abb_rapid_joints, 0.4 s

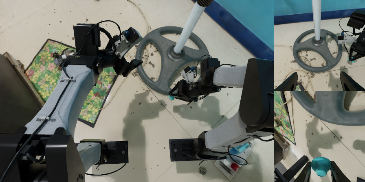R joints -10 105 36 -26 -35 3, 229 -127 139, 3 57 -82, -24 -79 -56, 35. L joints -4 82 48 -17 45 42, 334 46 326, 40 -73 -55, -88 -48 0, 77. Camera 52 53 846, 27 -2 -96, -4 -100 1
T_ROB_R: MoveAbsJ [-10.0,105.3,36.2,-25.5,-34.9,3.0], vmax, fine, tool0;
T_ROB_R: g_MoveTo 35.3;
T_ROB_L: MoveAbsJ [-3.6,82.3,48.1,-17.2,45.2,41.8], vmax, fine, tool0;
T_ROB_L: g_MoveTo 76.6;

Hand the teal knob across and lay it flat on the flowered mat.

T_ROB_R: MoveAbsJ [0.3,106.1,37.8,-21.5,-42.4,9.5], vmax, fine, tool0;
T_ROB_R: g_MoveTo 29.0;
T_ROB_L: MoveAbsJ [6.1,91.2,45.4,-24.7,52.2,64.1], vmax, fine, tool0;
T_ROB_L: g_MoveTo 77.5;
